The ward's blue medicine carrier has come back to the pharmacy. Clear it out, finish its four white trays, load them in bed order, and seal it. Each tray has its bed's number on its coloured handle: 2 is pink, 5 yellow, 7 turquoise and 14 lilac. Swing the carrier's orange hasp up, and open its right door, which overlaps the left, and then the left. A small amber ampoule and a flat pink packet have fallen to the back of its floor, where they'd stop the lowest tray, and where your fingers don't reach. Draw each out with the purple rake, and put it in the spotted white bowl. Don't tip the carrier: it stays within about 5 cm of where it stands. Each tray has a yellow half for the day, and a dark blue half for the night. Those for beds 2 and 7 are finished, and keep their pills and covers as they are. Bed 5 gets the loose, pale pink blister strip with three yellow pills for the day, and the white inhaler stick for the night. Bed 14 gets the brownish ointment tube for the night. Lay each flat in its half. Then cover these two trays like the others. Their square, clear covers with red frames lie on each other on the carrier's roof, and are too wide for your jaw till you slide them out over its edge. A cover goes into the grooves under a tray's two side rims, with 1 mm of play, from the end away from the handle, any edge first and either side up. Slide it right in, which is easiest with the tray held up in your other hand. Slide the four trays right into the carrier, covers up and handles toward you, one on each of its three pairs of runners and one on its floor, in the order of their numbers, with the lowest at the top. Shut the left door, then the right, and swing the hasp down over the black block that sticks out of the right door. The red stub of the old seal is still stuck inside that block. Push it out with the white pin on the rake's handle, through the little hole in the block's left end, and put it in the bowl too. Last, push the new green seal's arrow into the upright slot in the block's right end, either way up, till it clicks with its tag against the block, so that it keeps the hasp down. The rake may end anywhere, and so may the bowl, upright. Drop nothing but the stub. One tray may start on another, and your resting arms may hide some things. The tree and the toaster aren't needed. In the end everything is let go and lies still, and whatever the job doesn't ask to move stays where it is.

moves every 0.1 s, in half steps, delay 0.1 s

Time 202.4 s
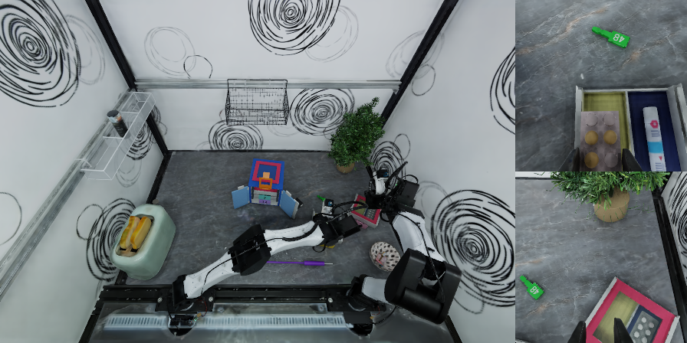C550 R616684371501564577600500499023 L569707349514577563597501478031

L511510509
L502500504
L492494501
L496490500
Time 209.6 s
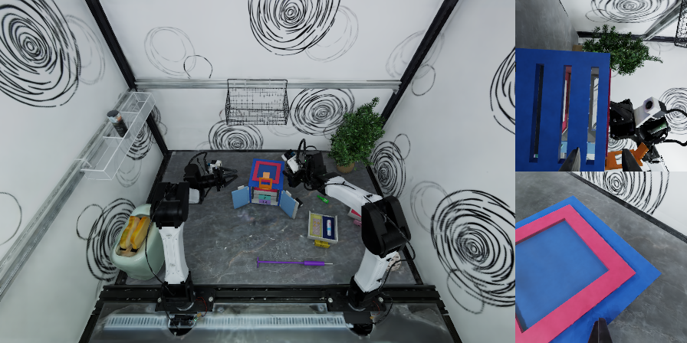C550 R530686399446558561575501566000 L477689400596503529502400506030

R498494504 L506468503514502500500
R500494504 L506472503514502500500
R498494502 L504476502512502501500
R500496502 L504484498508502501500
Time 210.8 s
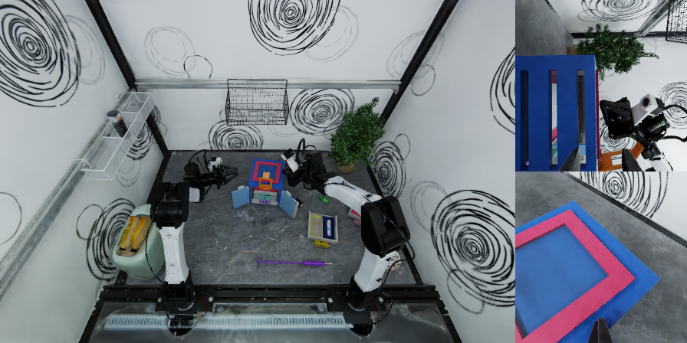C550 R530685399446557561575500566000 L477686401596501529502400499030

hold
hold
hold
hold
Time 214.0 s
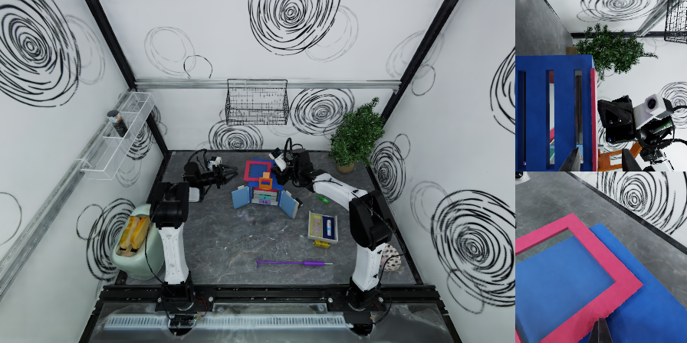C550 R517686402441555559570499572000 L477685401596501529502400499030

R497512492
R497510492
R499510494
R499510494
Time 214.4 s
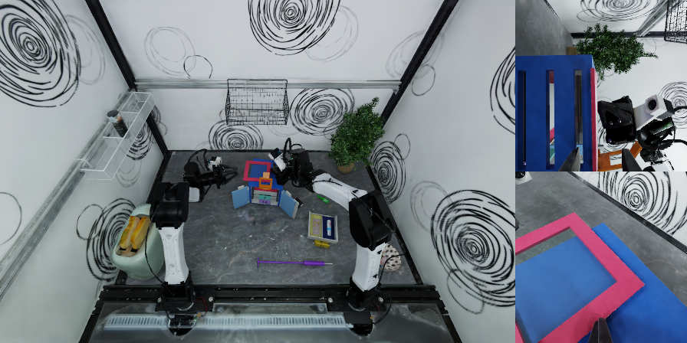C550 R517686402441556558570499572000 L477685401596501529502400499030

R500510496
R500510496
R500510496
R502510496
R502510496
R502510496
R502510496
R502510496
R502510496
R502508496
R502508496
R502508496
R502508496
R519498490496502498500
R536488484492506497500
R561468469487520495540
R584446458483534494540
R608414443483554492540
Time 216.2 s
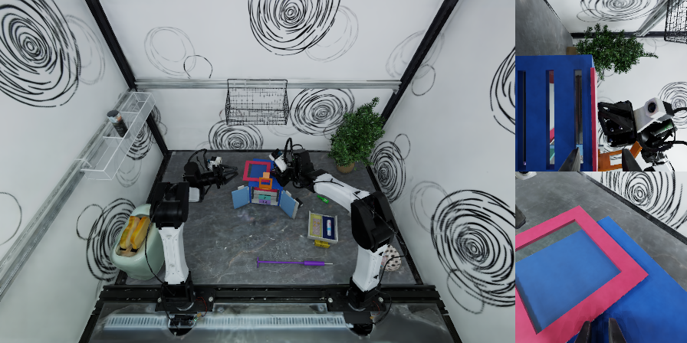C550 R518686398442559555570503571027 L478685401596501529502400499030

R626384441489568489531
R624348443499572492523
R617324448510572497508
R599344452516566500500
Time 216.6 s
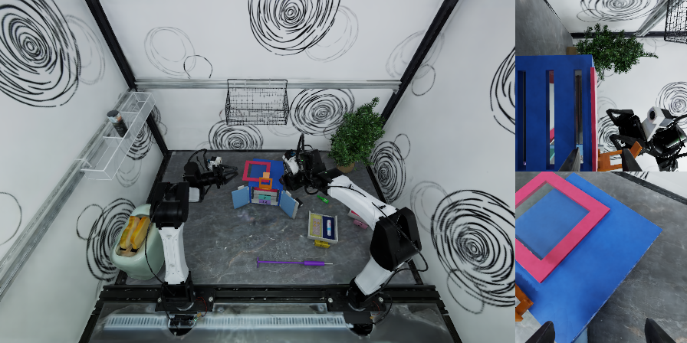C550 R532679387460572557585506553069 L478685401596501529502400499030

R585368456521560504500
R580424448523556503500
R578466441523552505500
R578514424519552506500
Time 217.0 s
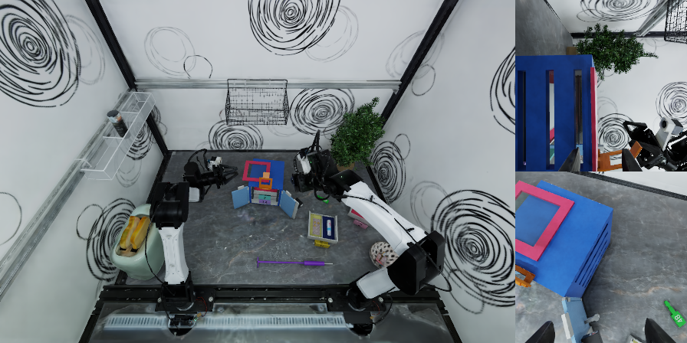C550 R544668374479574564596503528069 L478685401596501529502400499030

R573530423521552506500
R570534425525552507500
R566532430529552509500
R564532432530554513500
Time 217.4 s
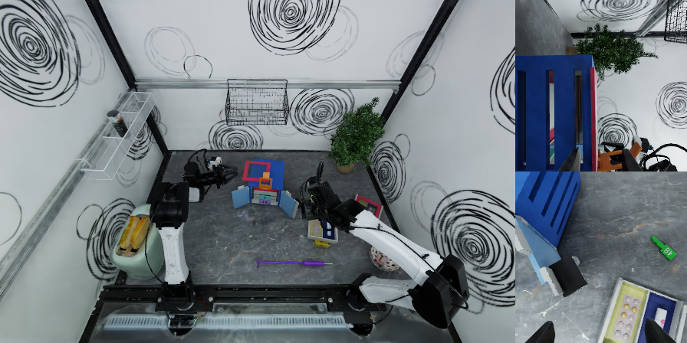C550 R554686353495580560599498511069 L478685401596501529502400499030

R563536434530556513500
R553540435527546511500
R545548434525538507500
R540540447523534509500
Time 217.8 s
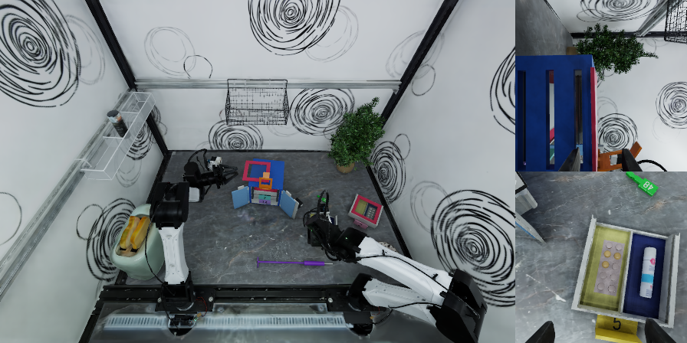C550 R562703334508581559600494495069 L478685401596501529502400499030

R536530464525536511500
R523514493528534515500
R510510515528526515500
R500490530528520517500
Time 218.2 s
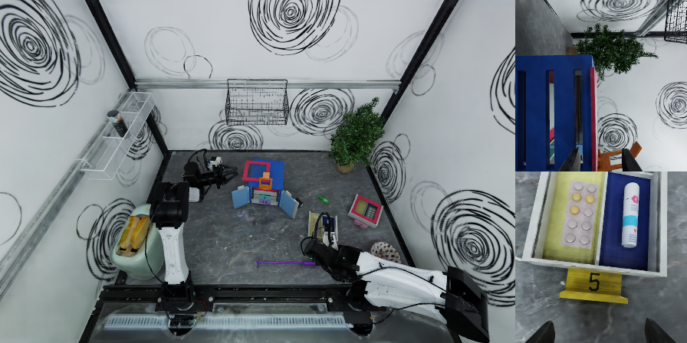C550 R569715323516581557599490486069 L478685401596501529502400499030

R488474538528514517500
R481462541528510517500
R480460539528510515500
R482460538528508515500
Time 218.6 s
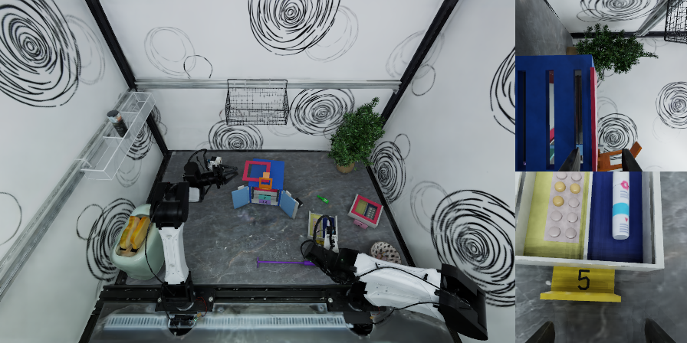C550 R570718322518580557598491482069 L478685401596501529502400499030

R482460536528508515500
R486464532523506511500
R491472523517504508500
R492480515511502505500
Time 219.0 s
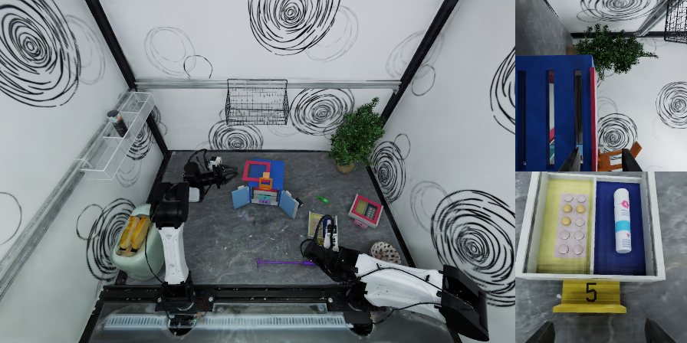C550 R569715325516576563598496479069 L478685401596501529502400499030

R495488509
R496494504
hold
hold
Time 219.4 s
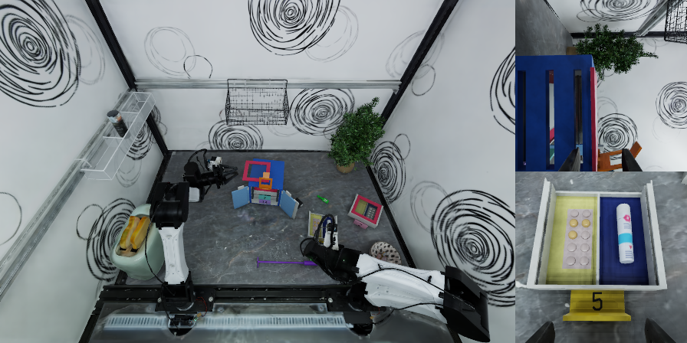C550 R568713327516574566597499478069 L478685401596501529502400499030

hold
R503516508 L510504503502496498500
R506530515498502500500 L519506508502492498500
R507544521 L531512508502492498500
R508554519 L535520510498492498500
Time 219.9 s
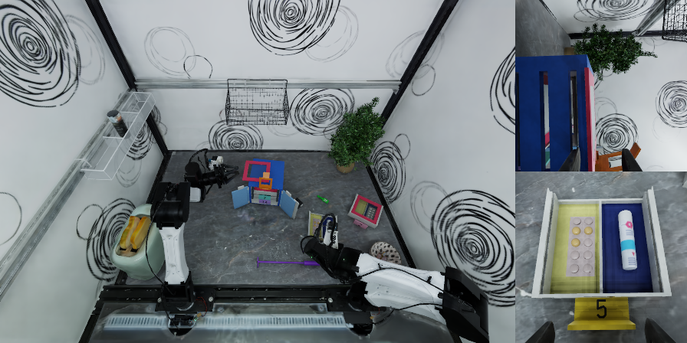C550 R568713329516573567597502475069 L480684401596500529501400497030

R502550514496494498500 L532524512496494498500
R495538513496492502500 L528526515494494499500
R491524509498492504500 L524526517494496501500
R494518503496492502500 L526526517494496501500
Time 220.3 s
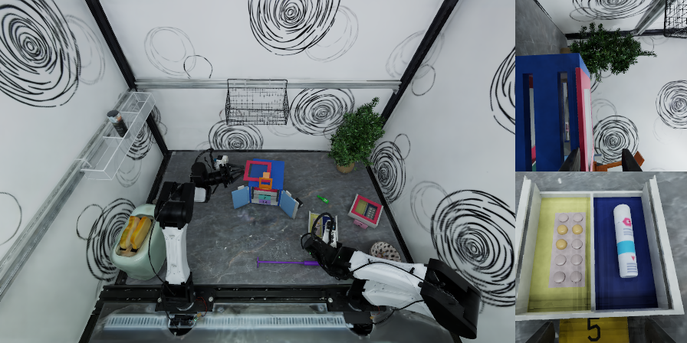C550 R569719332518573566597499474069 L486683401596499529501400495030

R497518494494492501500 L518526514494498501500
R501518492494494501500 L507532511492496501500
R503520490494494499500 L499536510490496501500
R505520489494496499500 L497538508490496501500
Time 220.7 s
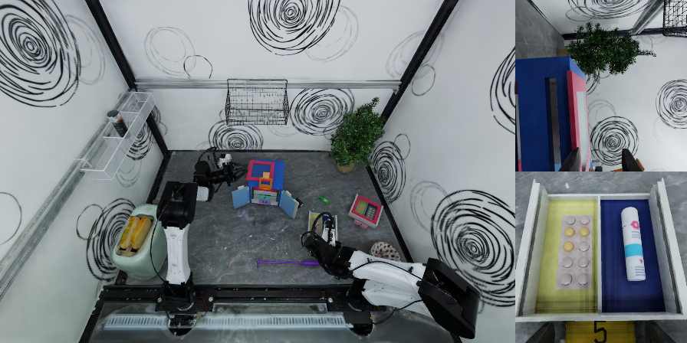C550 R568719333516572567597501476069 L489682402596498529500400494030

R503516490494496499500 L497538508490496501500
R501508494 L497538508490498501500
R500504496 L499532506492498501500
L498518504
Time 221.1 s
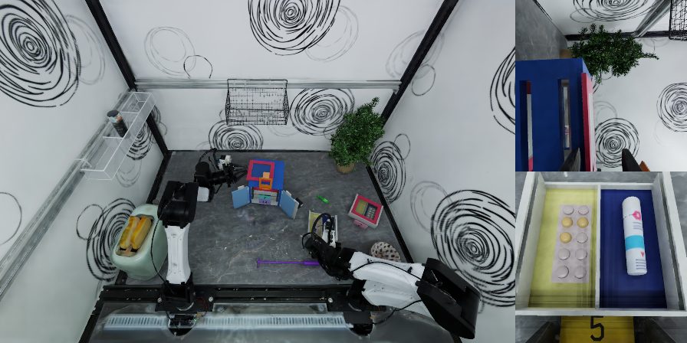C550 R569721332515574566597500477069 L489685403595499530500400497030

hold
hold
hold
hold
R502502500500500500472 L500498500500500500470
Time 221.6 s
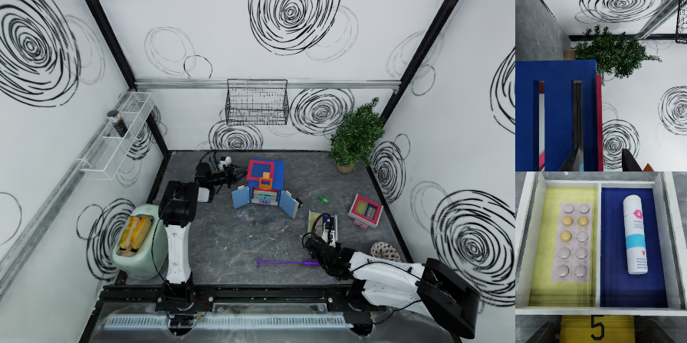C550 R569721332515574565597500478069 L489687403595500531500400499030

R502502500500500500472 L500498500500500500470
R502500500500500500485 L500498500500500500489
R502500500500500500486
R502500500500500500486
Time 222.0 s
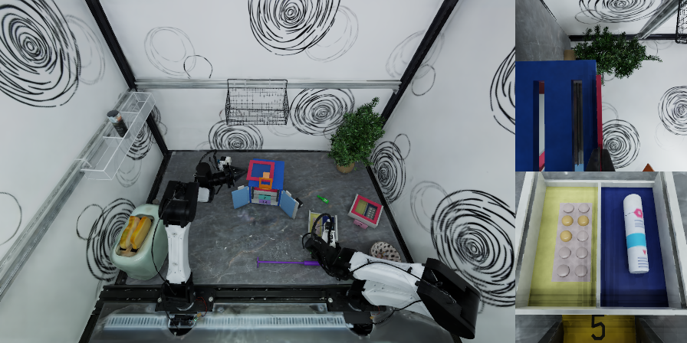C550 R569721332515574565598500478056 L489687403595500531501400499000

R502500500500502500486
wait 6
R500482500 L494488499
R500464500 L488476497498502500500
R498422502 L462470498
R496388504 L436460502500504500500
R495354505 L417442512500502500500
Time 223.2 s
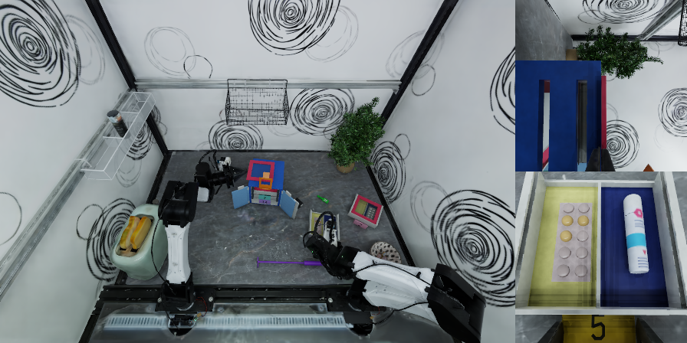C550 R569716332515575565597500477056 L487687404595501531501400501000

R504342498 L414432518498500500500
R511342491495498493490 L447406526
R517344488493500491490 L474390533498502500500
R515358488493494491490 L496374531502500500500
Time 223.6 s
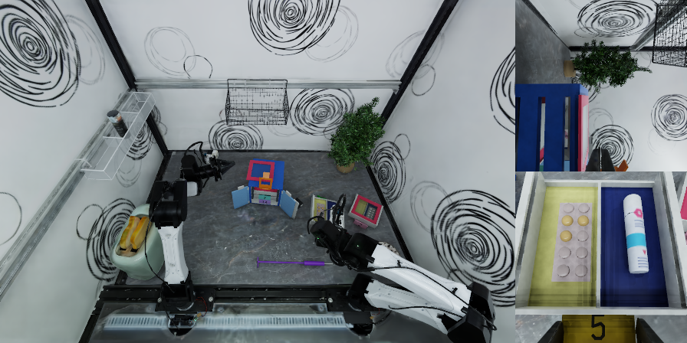C550 R567689334513573567597505477056 L473678410594501534501400500000

R513368488495488491490 L503368524502500500500
R505400493495474491490 L505388493506498499500
R496422498495460491490 L508404467510496499500
R481452508497438490490 L516438418510494499500
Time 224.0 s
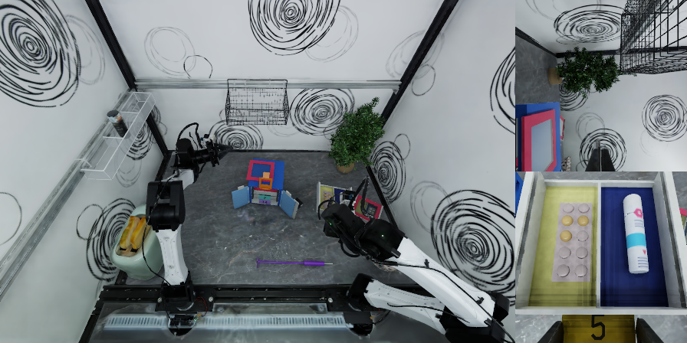C550 R568668334510573567598504481056 L473660414594499535502400494000

R466466516501418494490 L524462382512492501500
R432472518508384499490 L527480352512492501500
R397466516515356504490 L524480342518490502500
R393472517519352506490 L517482339518488502500
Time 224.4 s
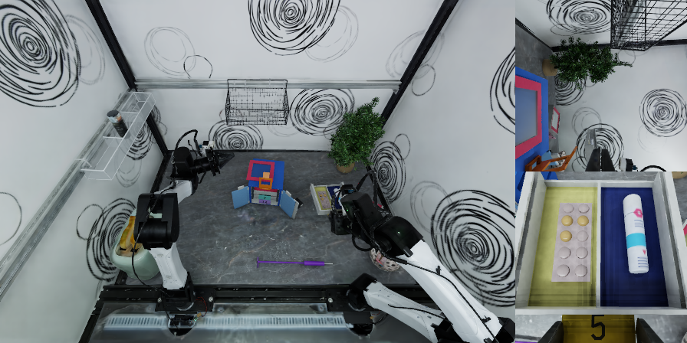C550 R568666334492578562599500512056 L476656395593500538502400495000

R399468516523358507490 L515486339518488502500
R416470518523368509490 L511492340514490500500
R423464517525374511490 L510498342510492501500
R429454516526380515490 L506500366508494501500
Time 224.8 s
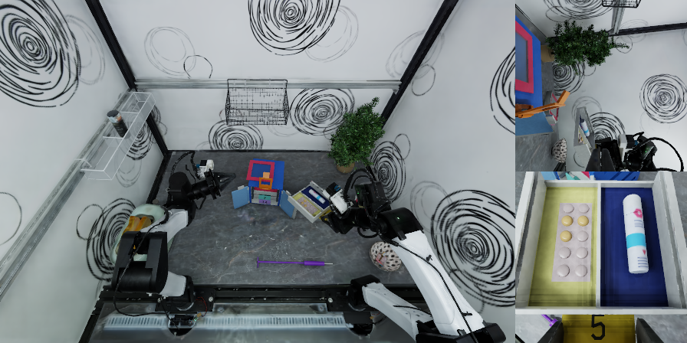C550 R561669337460580545577503563056 L479655367591498542503401489000

R435456510524382515490 L507504388
R442456507522392516490 L518516429496502500500
R449460508520402516490 L529532458488508501500
R455470507516426516490 L537540488482512502500
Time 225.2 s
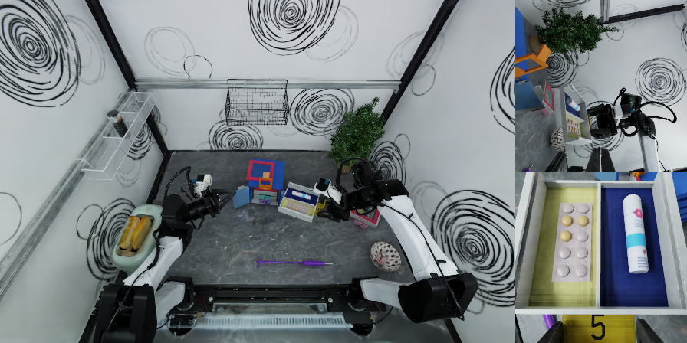C550 R556668343441578521538504592056 L481652349591495541503402482000

R459480509514446516490 L538542502480514502500
R459496497510464517490 L525532505486508502500
R457506491508476515490 L512514503494504501500
R463500490506484515490 L504496498
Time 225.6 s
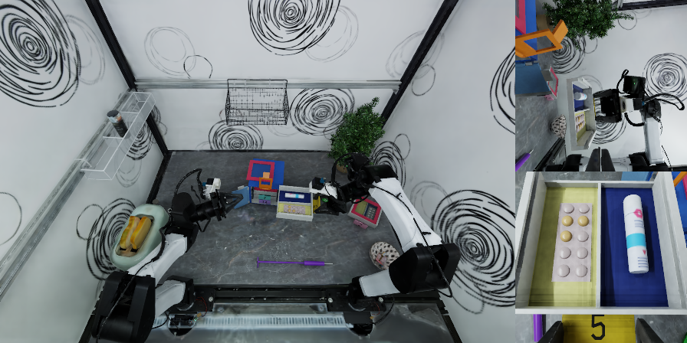C550 R553669346437577509516502599056 L486658349593500536503400492000

R465494492506488515490 L502492498
R471482497508490515490 L502492498
R473480495506490515490 L502492498
R473478493504490516490 L502492498
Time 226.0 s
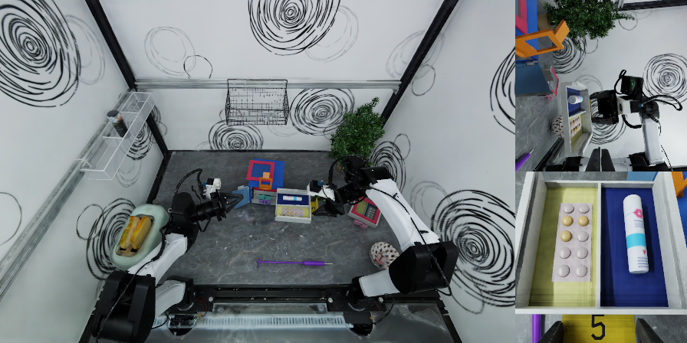C550 R552671345437577508514502599056 L487658349593500536503400492000

R475480493504490516490 L502494498
R477480493504492514490 L502494498
R483484496503494510490 L500494498
R490488497503496506490 L500494498
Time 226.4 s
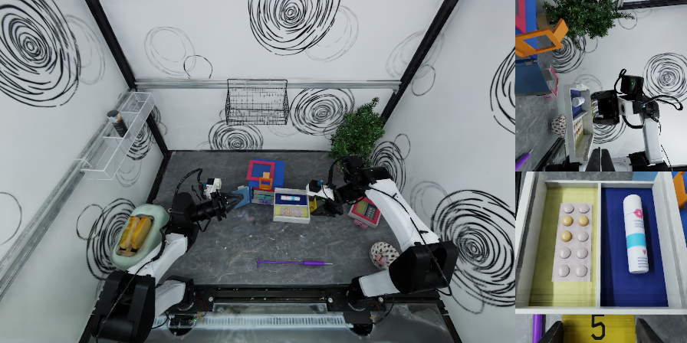C550 R550670344433574506511502599056 L487658349594500535503400492000

R496492498 L500496498
R500494500 L500496500
R500496502
R502496502
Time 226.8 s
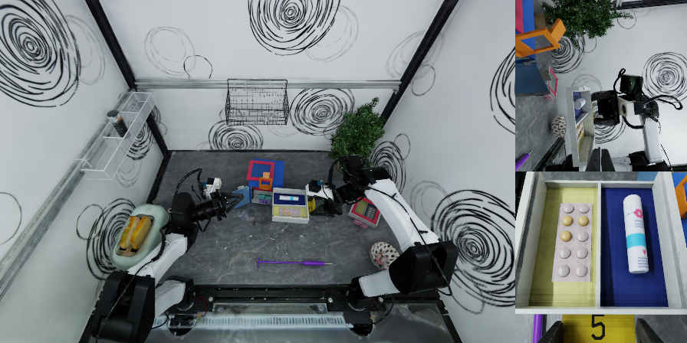C550 R548669344432573505510502600056 L487658349594500535503400491000

R502496502
R502496502
R502496502
hold
hold
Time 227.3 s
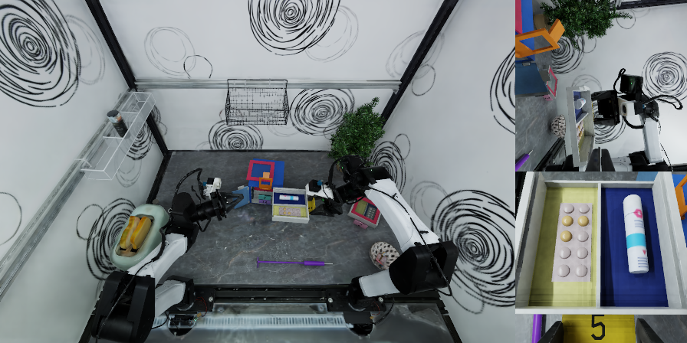C550 R548669344432573506509501600056 L487657349594500535503400491000

hold
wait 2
L496496515498504500538
L491490529496506500538
L482480569494508499524
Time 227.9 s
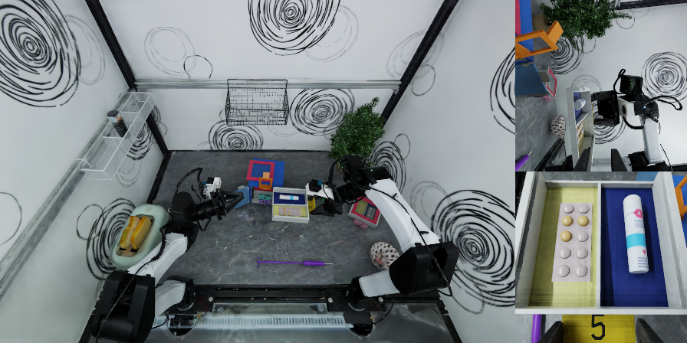C550 R548668344431573506509501600056 L487657349594499535503401490014

L473476598492508499500
L469486614494510499500
L469500614496510500500
L472542602498510500500
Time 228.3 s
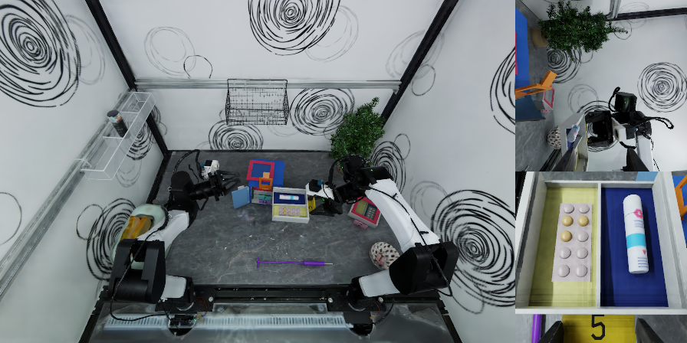C550 R548668344431573506509500600056 L483652368594499534502400491037

L473574596498510500500
L474612590494508501500
L474628590494508499500
L475620581494506499500
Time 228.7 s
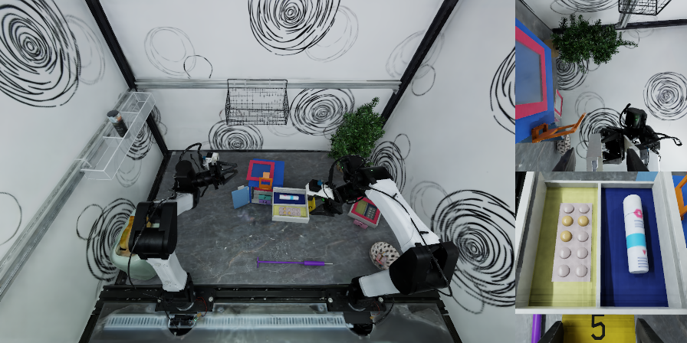C550 R548668344431573506509500600056 L480661384595500532502400493037

L476608573496504498500
L500580554
L523560542498502500500
L539544524
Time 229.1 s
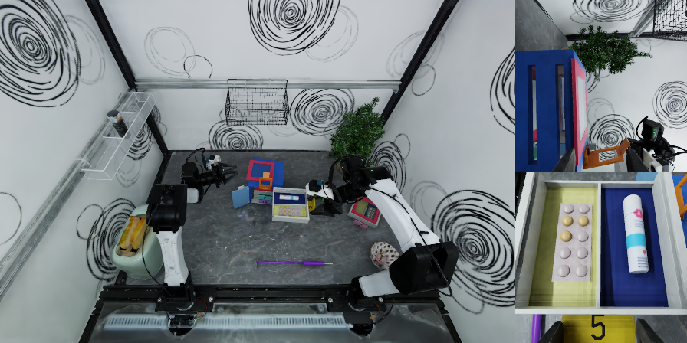C550 R548669344432573506510500600056 L478681399595500530501400497037

L550538514496504500500
L535534506
L513532507494500501500
L496530504494498501500
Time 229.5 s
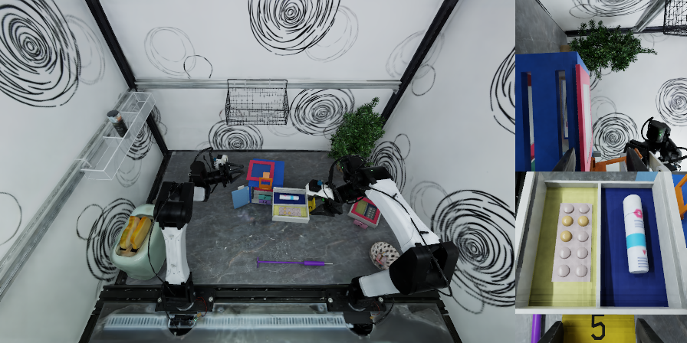C550 R549669344432573506510500600056 L485682401596500527501400496037

L495528505494498501500
L495528505494498501500
L495528505494498501500
L494524503494498501500
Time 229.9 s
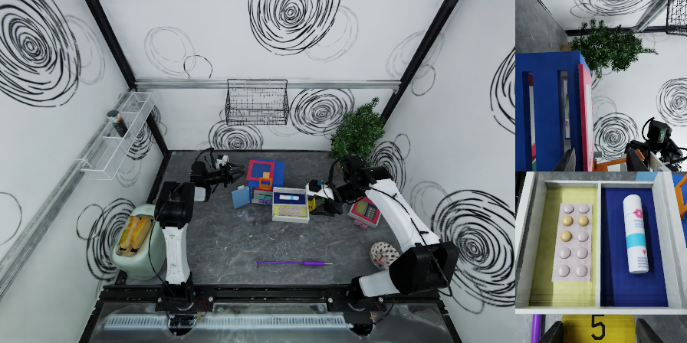C550 R549669344432573506510500600056 L485684401596500527501400496037

L494514503
L494506501
L496504500
L496504500
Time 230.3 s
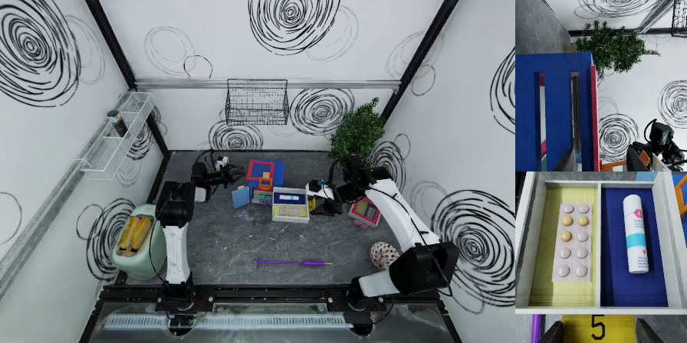C550 R549669344432573506510500600056 L485686401596500528501400497037

L498504498
L500504498
L500504498
L500504498
L500504498
L500504498
hold
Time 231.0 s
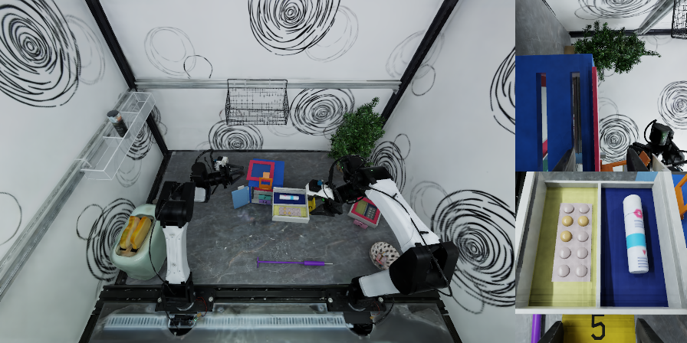C550 R549669344432573506510500600056 L485686401596501528501400498037

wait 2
L508504503
L515502508502504500500
L523502511504506500500
L532498516506506499500
L536492516508508499500
L540488513510508499500
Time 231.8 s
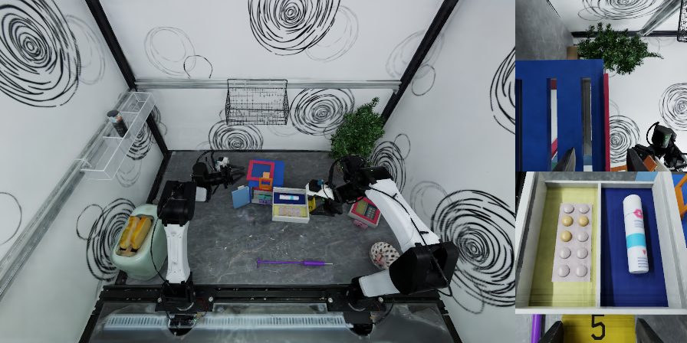C550 R549669344432573506510500600056 L486688403596501527501400499037

L529488511508506499484
L519488506506504499484
L513486505506502499491
L513486505506502499500
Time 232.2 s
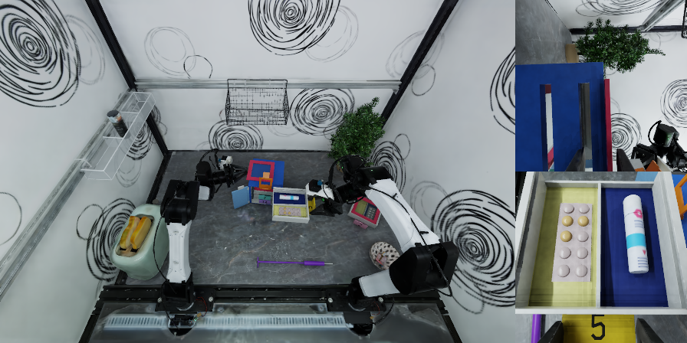C550 R549669344432573506510500600056 L489688404597500525501400497022

L511486505506502499500
L511486505506502499500
L516488502506504499500
L522494497
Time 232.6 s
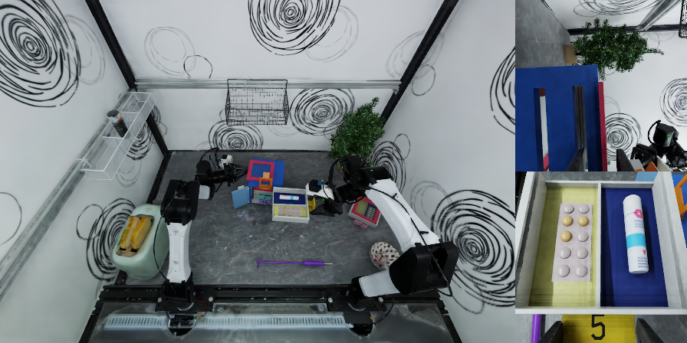C550 R549669344432573506510500600056 L489687405597500525501400495022

L516500498
L510500499
hold
hold
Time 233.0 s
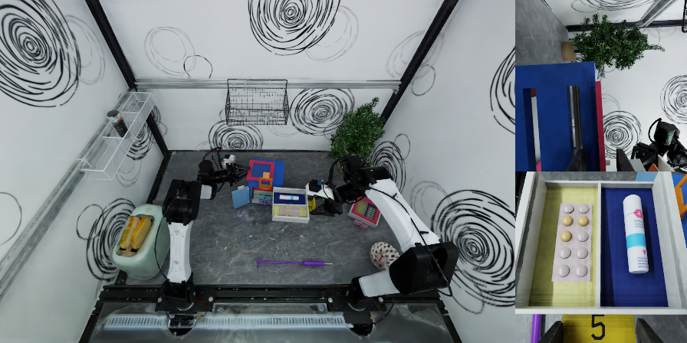C550 R549669344432573506510500600056 L492687404597500523501400495022

hold
L500498500502500500478
L500498500502502500478
L500498500500502500493
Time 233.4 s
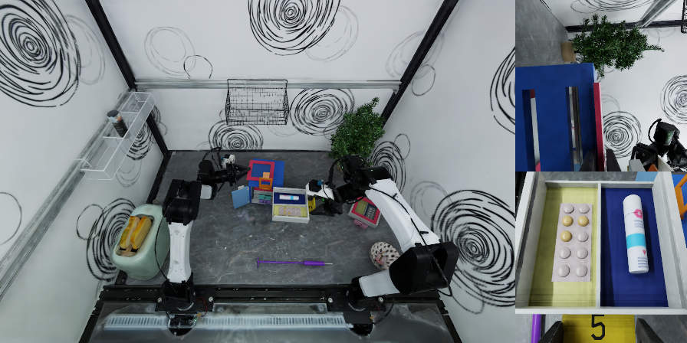C550 R549669344432573506510500600056 L492686405597499523501400493005

L498510498
L498506498
L500506498
L500506498
L500506498
L488504501498498500496
L476504505498494500496
L472502503498494500496
L466502504496492500496
L466502504496492500496
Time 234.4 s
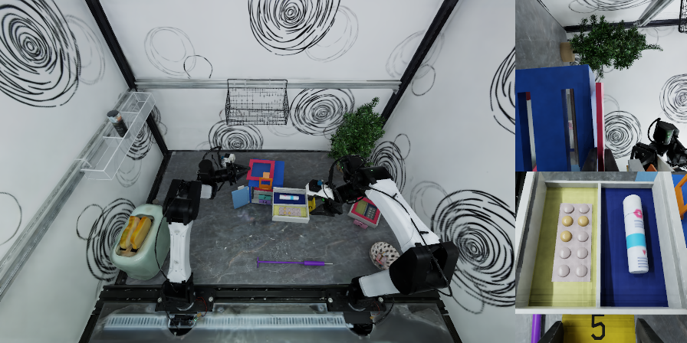C550 R549669344432573506510500600056 L492686405597499523500400494004

L470502502498494500496
L476500499500494502514
L480500498500496502511
L482498498500496502508
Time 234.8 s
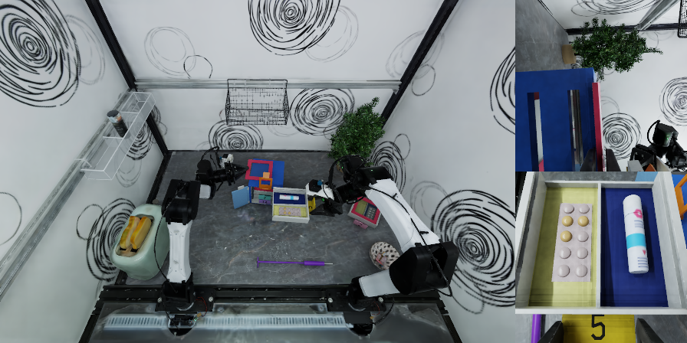C550 R549669344432573506510500600056 L489687405597500525501400496011

L488486499
L492486497
L494486497
L496486498
